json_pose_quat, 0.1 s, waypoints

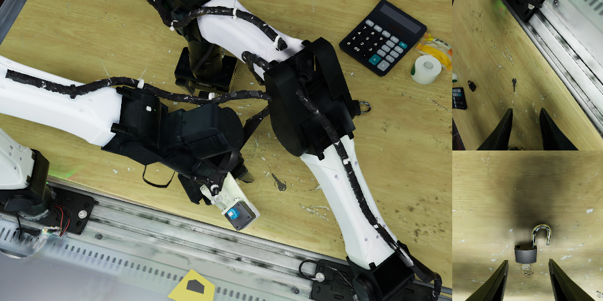R 292 69 34, 0 1 -100, 2 -100 -1, 56. L 97 -45 93, 15 -54 -83, -69 55 -48, 36. Camera -207 -111 854, 42 12 -90, 27 -96 0
{"right": {"position": [0.292, 0.069, 0.034], "rotation": [0.006, -1.000, -0.008, 0.001], "gripper": 0.056}, "left": {"position": [0.097, -0.045, 0.093], "rotation": [0.040, 0.378, -0.879, 0.289], "gripper": 0.036}}

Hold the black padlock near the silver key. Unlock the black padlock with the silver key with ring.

{"right": {"position": [0.318, -0.056, 0.075], "rotation": [-0.009, -0.960, 0.279, 0.007]}, "left": {"position": [0.104, -0.053, 0.099], "rotation": [0.030, 0.383, -0.892, 0.237]}}
